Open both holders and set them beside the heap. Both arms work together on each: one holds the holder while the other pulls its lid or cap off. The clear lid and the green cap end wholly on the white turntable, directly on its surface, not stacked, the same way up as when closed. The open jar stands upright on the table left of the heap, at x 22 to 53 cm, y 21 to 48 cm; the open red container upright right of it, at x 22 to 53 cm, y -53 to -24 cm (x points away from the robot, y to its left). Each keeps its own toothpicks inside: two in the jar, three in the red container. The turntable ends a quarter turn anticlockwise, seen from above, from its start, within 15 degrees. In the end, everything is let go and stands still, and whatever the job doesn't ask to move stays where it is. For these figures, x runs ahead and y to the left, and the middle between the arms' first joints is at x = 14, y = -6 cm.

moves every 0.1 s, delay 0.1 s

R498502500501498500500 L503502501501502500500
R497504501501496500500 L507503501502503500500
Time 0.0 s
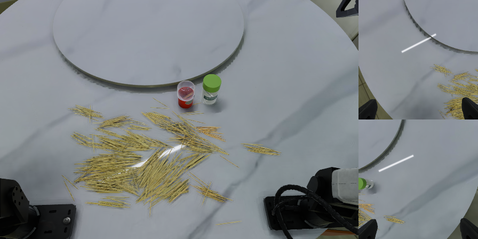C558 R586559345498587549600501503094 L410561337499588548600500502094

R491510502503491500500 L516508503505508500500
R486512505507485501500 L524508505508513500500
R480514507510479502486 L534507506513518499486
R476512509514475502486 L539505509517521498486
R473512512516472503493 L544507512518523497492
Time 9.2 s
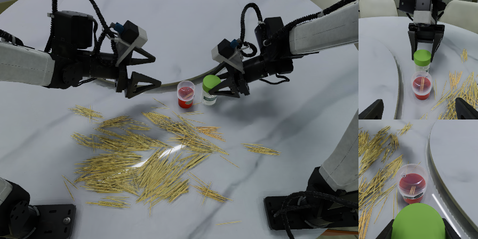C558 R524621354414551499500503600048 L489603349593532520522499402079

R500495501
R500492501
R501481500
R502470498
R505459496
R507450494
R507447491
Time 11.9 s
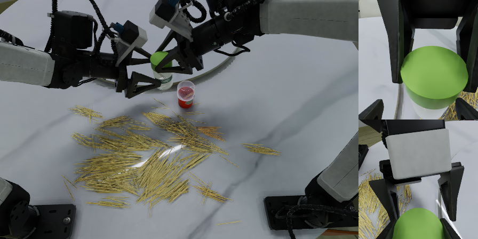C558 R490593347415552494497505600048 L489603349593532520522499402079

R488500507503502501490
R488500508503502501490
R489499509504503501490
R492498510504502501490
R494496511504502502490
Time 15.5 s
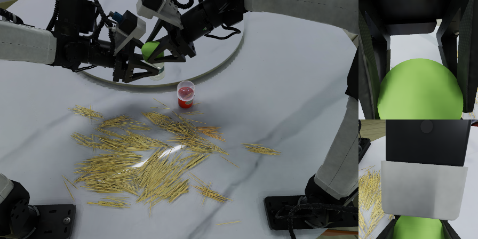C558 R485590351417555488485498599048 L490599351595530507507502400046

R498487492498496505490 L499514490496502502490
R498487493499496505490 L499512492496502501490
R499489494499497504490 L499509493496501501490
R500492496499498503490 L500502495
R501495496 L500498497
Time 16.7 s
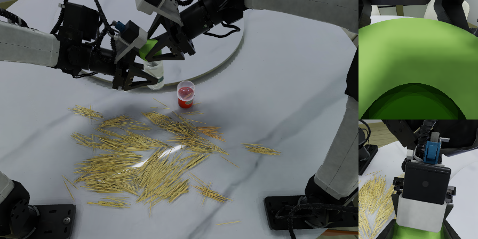C558 R484587349415551484481499598048 L489604348594533503504497400046

R502500499 L500495501
R502500499 L500495501
L500496501
R501502499 L500497501
R501503499 L500497501
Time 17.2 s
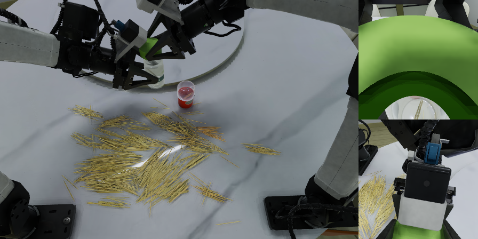C558 R484586349415550484481499598048 L489603349595532503504497400046

R501503499 L500497500
R501503499 L500498500
R501503499
R501503499
R501503499
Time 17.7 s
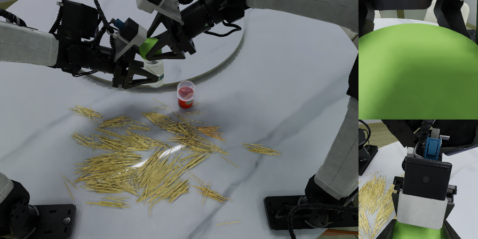C558 R484586349415550484481499598048 L489602349595532504504498400046

R501502500
hold
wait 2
R502500501 L498501500
R504499502 L497502500
R511495503 L492503500
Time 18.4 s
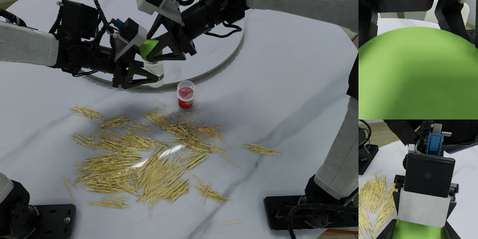C558 R485586349415551484481500598048 L489602349595532504504498400046

R517491503 L488504499
R521487505501501501490 L480507499500498500490
R522482506 L473509497499496501490
R515487509501503502490 L466511496499492501490
R508492512500505503490 L462509497500489500490
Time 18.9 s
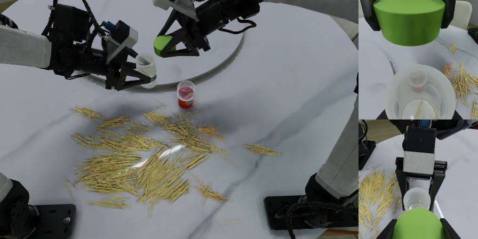C558 R493586352416553487485500599048 L483604349594532507509498400046

R500501517500509503490 L459509498501486500490
R495510523500513503490 L458508501502483500490
R492517529501516502490 L458506504503482500490
R491518536502518502490 L457506507503481501490
R489517540503519502490 L456507509503480501490
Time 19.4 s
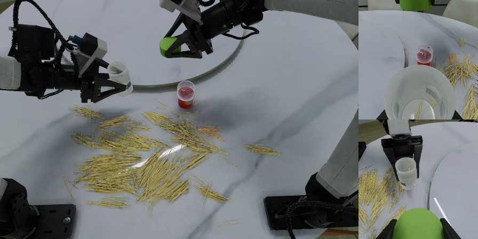C558 R495590356415553495496503600048 L467608346592531525528496404046

R489519542503520503490 L455509509502479502490
R488523542503521502490 L455511508501478502490
R488529542502521502490 L454510508501478503490
R487532543501521501490 L453510508501478503490
R487532543501521502490 L452510509502478503490
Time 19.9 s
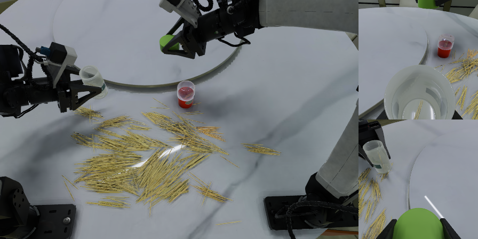C558 R494597367416553515518501598048 L449612347582531548551496414046

R486531541501521502490 L452511508501478503490
R486530539502521502490 L452511507501478503490
R487530539502521502490 L452510507501478503490
R488530539502521502490 L451510507501478503490
R488530540502521503490 L451511506501478503490
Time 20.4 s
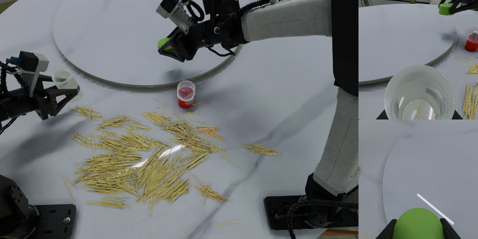C558 R492608378422554532540502592048 L432615347566531568572496431046

R489529540503521503490 L450512506500478503490
R488528537504520503490 L453517505499479502490
R488523534505517504490 L457520504498481502490
R488512529506513504490 L469518504498486501490
R489509525506510505490 L476519504499489502490
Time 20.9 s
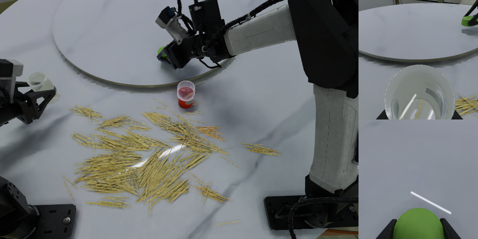C558 R492622386432558545557504582048 L415619348548530582587498450046

R488506523507508505490 L481520504499491502490
R487507520507506505490 L482522502498491502490
R488507517506505504490 L484517502499492502490
R488505515506504504490 L487515503499494502490
R488503514506503504490 L490515502499495502490
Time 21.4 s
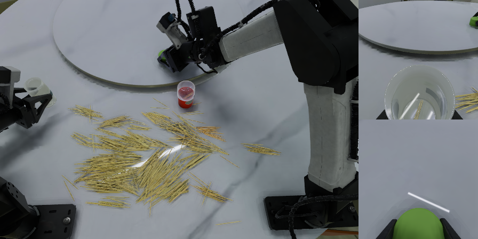C558 R492627389434557549562503579048 L411624348543530585589498455046

R488504513506503504490 L491517502498495502490
R488506512505503504490 L491517501498495502490
R489507511505503504490 L491516501498495502490
R489508510504503503490 L492515501498495501490
R490509509503502503490 L492514501498496501490
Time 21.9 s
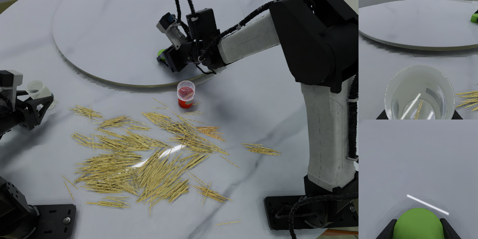C558 R491627390434555551562502578048 L411627349542530585590499456046

R491509508503502502490 L492513500498496501490
R491509508503502502490 L492511500498496501490
R491509508502503502490 L493509501498496501490
R491509507502503502490 L494509500497496501490
R491509507502503502490 L494510500497496501490
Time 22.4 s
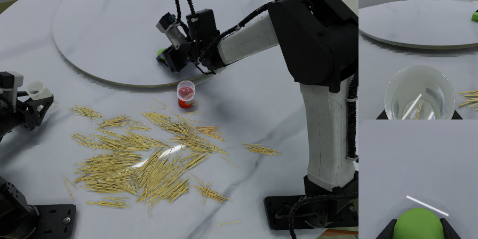C558 R491627390433554551562502578048 L410628349542530586590499456046

R493508505 L494510500497496501490
R497508503 L495509500497496500490
R500508501 L496507500498497500490
R502508500 L496507499497497500490
R502508499 L497507498497498500490
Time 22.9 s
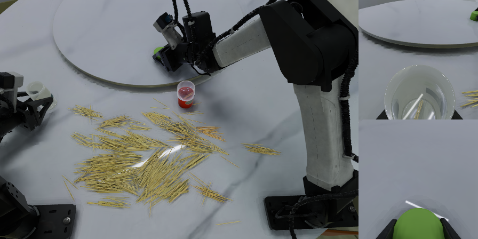C558 R488628392432550554563501578048 L410628349540530587591500458046

R503508498 L498507498497498499490
R503508498 L498506498497498499490
R503507498 L499506498497499499490
R503507498 L499506498497499499490
R503507498 L499506498497499499490
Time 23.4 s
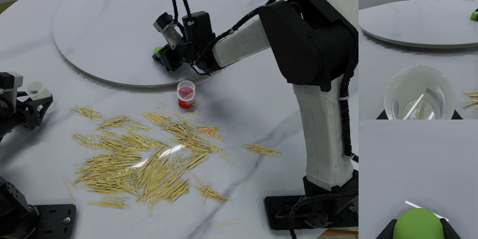C558 R488628393432550554563501577048 L409628349540529587591501458046

R503507498 L499506498497499499490
R503507498 L499505498
R503507498 L500505498
R503507498 L500505498
R502507498 L500505498
R502506498 L500505498
R502505498 L500505498
R502505498 L500505498
R502505498 L500505499
R502505498 L500505498
R502505498 L500505498
R502505498 L500505499
R502505498 L500505499
R502505498 L500505498
R502505498 L500505499
R501505498 L501505498
R501504498 L500505498
R501504498 L500505499
R502504499 L501505499
R502504499499500499533 L501505499498499500535
R501504498499500499533 L501505498498499500535
R500500500500500500521 L500500500500500500521
R500500500 L500500500500500500500
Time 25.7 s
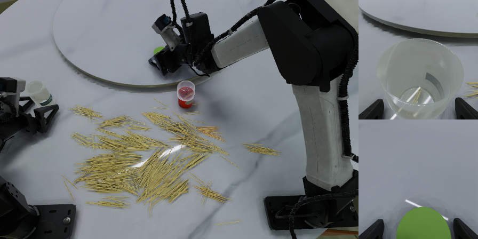C558 R487629392433551554563501578079 L408634347536537586593494463079

L500497502
L501495502503502501500
L501495502503501500500
R501497499 L501492502
R501493499 L501489501
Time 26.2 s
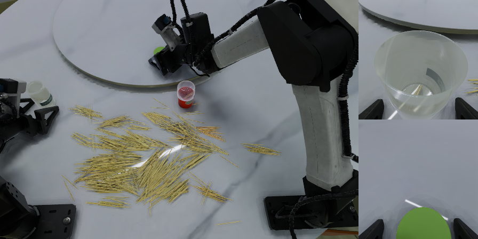C558 R487629392433551554563501578079 L408635347536538585593494464079

R504483497 L500481498
R506472495 L499472496503501500500
R508460493 L498462494503502500500
R510447491500499501500 L500456495505504501500
R508438492503497504500 L502454494506505500500
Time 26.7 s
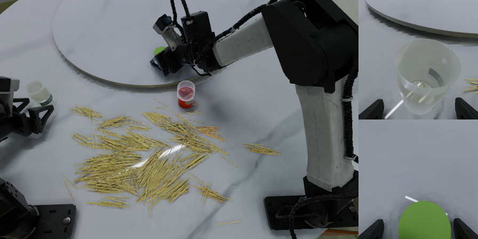C558 R489629390436556552564501577079 L406630344532541585594493468079

R506429495506496507500 L503453494506506499500
R503421499510495510500 L504450496507507499500
R497422504513495511500 L506457500508508499500
R490423508516494513500 L509468502508509499500
R484424512518494515500 L510476504508509499500
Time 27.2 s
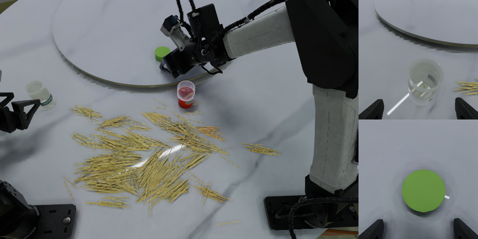C558 R497628384442567546566505575079 L404621341530543585595493470079

R483424513519494515500 L508475506510508500500
R482422514519494516500 L505472509512508502500
R482422514519494516500 L504470510513507502500
R483425514519494515500 L503472510512507503500
R488426512518494514500 L503467504510506502500
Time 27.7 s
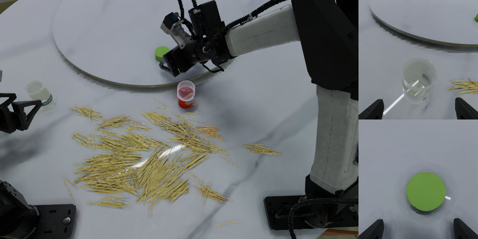C558 R496624383439565545564507576079 L405619340533542584594491467079

R493432508516494512500 L505463500507507502500
R498441504513494510500 L509461496504508501500
R503455498511494508500 L517465495500512500500
R507467492508494506500 L524473494497515499500
R512479486506494505500 L533481494495517498500
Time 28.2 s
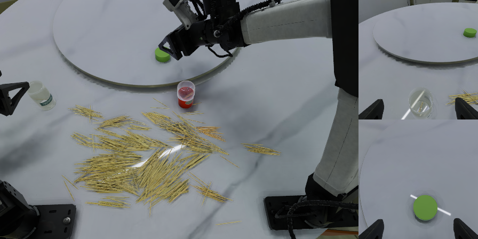C558 R497607383431554547559505581079 L405602343538535586591503458079

R513485484506494504500 L540486494495519498500
R514487483506493504500 L547494495495519498500
R513485484507493505500 L548499497495518498500
R513483484508493505500 L549502499495517498500
R513482484509493506500 L547502501496516499500
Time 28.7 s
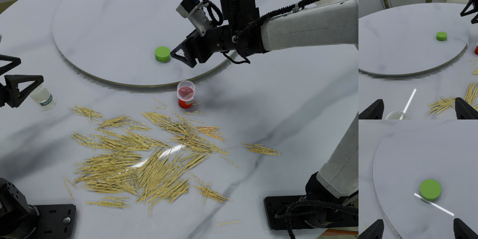C558 R505606375427554542554507584079 L421596343557537573578503437079

R512481485510493506500 L544502504497515500500
R512481486510493506500 L542503506496513500500
R511480487510493506500 L539504509496512501500
R511480486510493506500 L538505511496511502500
R512483485510493506500 L537505512497511502500
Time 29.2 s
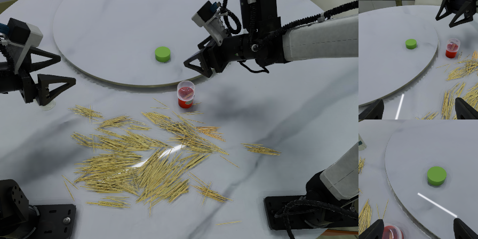C558 R513606367423552538548508587079 L441595343575538555559502419079

R512486485509492505500 L538505513497511502500
R512490485509492505500 L538505514498511502500
R512492485509492505500 L539505514498511503500
R512496483508492505500 L539506514498511503500
R512497483508492505500 L540506514498511503500
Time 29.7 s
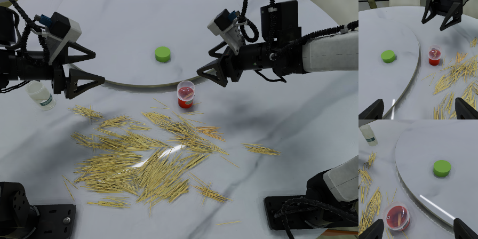C558 R519606360420549534543508590079 L457595345583539539541502409079

R512497484508492504500 L540507513498511503500
R512497484508492504500 L541507512498512503500
R512498483508492504500 L541508512498512503500
R512501481507492504500 L541510511498512504500
R512503479505492504500 L539518508498513504500
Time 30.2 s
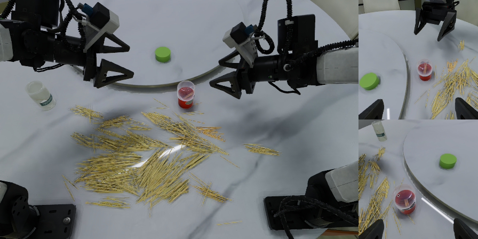C558 R527608353416545531537506593079 L476594349589540519520503402079

R512504479505491504500 L537524506497514505500
R509505482504492503500 L531533504496513505500
R505506485504493503500 L526536501496512504500
R501506488503494503500 L520534497496510503500
R499506492503495502500 L516530496496508503500
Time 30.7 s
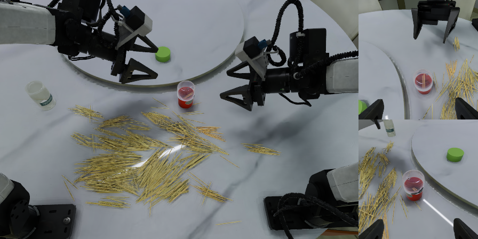C558 R532612347413542526531505595079 L490600353590543504503504400079

R497506496503496502500 L513525496496506502500
R496507497502497502500 L511523496496505501500
R496508498501498502500 L510522495496504501500
R496507501502498502500 L510520496496504501500
R495504502503498502500 L509516497497503500500
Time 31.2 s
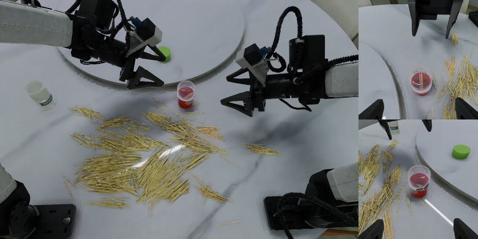C558 R532614344413542524529505595079 L493606352589545499497503400079

R495504503503498502500 L508516498498503500500
R494505503503498502500 L508517498498502500500
R494506503503498502500 L509519498
R495504502503498502500 L508517498
R495502502503498502500 L506516497497501500500
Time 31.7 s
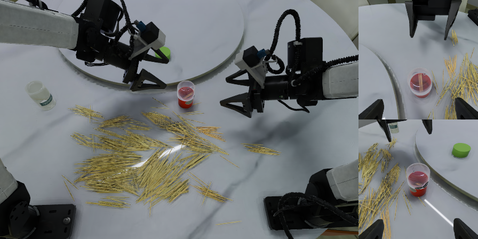C558 R532616345413542525529505595079 L495608352589545497495504400079

R495501502503498502500 L504515497496501500500
R495501502502498502500 L503515496496501501500
R495501502502498502500 L503516496495501501500
R495501501 L503516496495501501500
R496499500 L503513496496501501500
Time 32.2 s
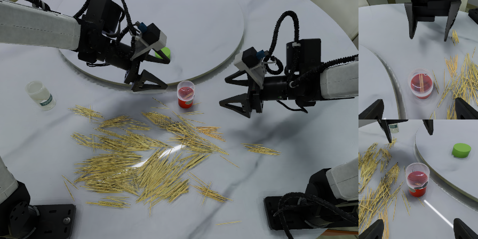C558 R532616345412541524528504596079 L496609352589545497495504400079

R498498500 L502507497
L501501498
hold
hold
hold
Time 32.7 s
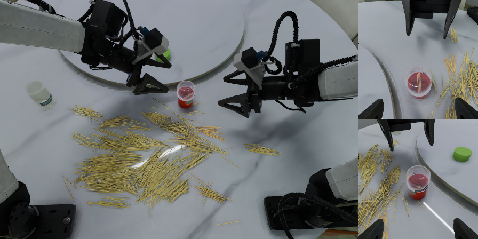C558 R531616345411540524527502596079 L496611352589545495494502400079

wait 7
L502504499
L505507499
L512514499499499500500
L518521500498499500500
L520523501
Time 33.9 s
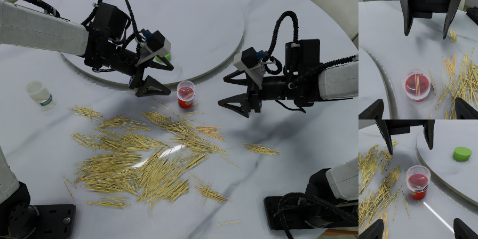C558 R531616345411540524527503596079 L499614351589545494493500400079

L519519504500497500500
L516514506501496500500
L512510509502496501500
L510508510503496501500
L508508509503496502500
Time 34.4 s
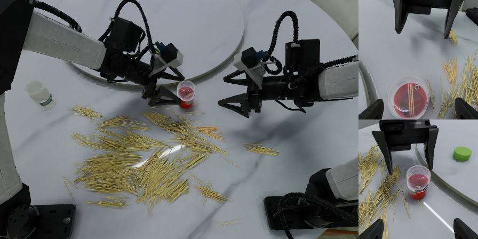C558 R531616345411540524527503596079 L506620349590543491492496400079

L508507509503496502500
L508507509503496502500
L507507509503496502500
L506507509503496502500
L506506509503497502500
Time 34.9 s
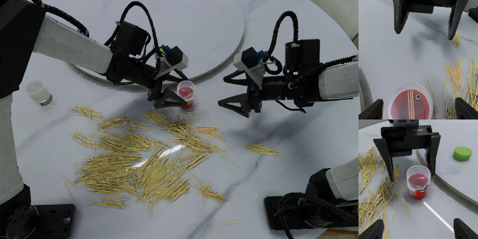C558 R531616345411540524527503596079 L509622349590543492493496400079

L504505509503497502500
L503504509503497502500
L502501510504497502500
L502500510504497502500
L502500510504497502500
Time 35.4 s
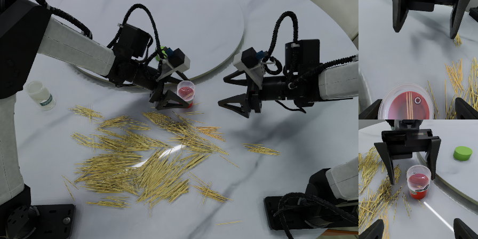C558 R531616345411540524527503596079 L510624348590543491493495400079

L502500510504497502500
L501499509504497502500
L502498508503498501500
L502498506
L501497504
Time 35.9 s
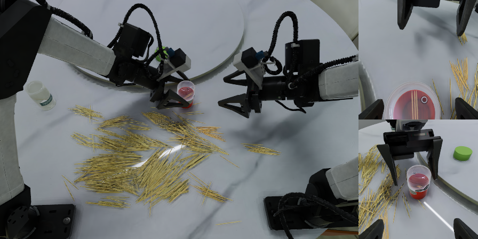C558 R531616345411540524527503596079 L510624350589545495495497400079

hold
hold
hold
L500500499500500500460
L500500499500500500460
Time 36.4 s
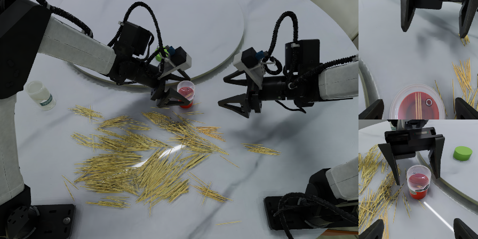C558 R531616345411540524527503596079 L510624351589545495496498400069

L500500500500500500479
L500500499500500500489
L500500499500500500489
L500500499500500500489
L500497499
L501494499
L507485498
L513478496500501500490
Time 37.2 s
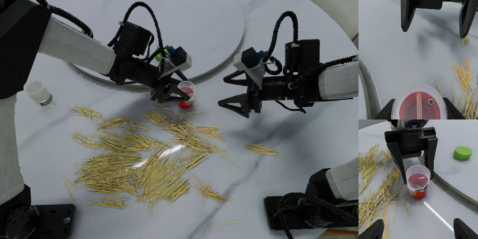C558 R531616345411540524527503596079 L510624351589545495496498400050

L523470493500502500490
L530465491
L533463490500502500490
L532462490
L531462492
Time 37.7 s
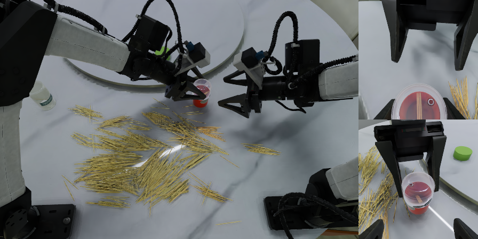C558 R531616345411540524527503596079 L522617348589545492491499400050

L529463492
L525467493
L521469494
L511477498
L503483501
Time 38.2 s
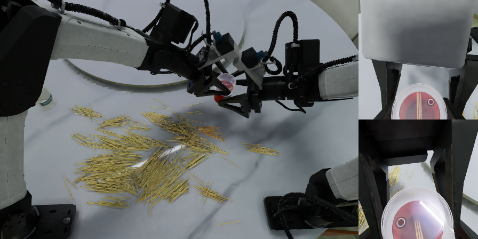C558 R531616345411540524527503596079 L534608344589545491490499400050

L498488502
L497488502
L497487501
L497487501
L498486502
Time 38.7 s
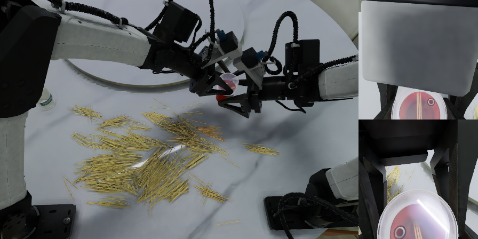C558 R531616345411540524527503596079 L535608344588546491492497400050

L499486501
L500486501
L500490500
L500496501
hold
